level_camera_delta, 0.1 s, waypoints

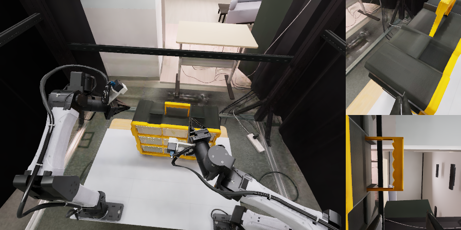R 81 474 342, -27 -3 96, 0 -100 -3, 46. L -184 492 443, 74 55 39, 46 0 -89, 0. Camera 859, 2 77 63, 100 -2 0

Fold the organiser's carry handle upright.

done
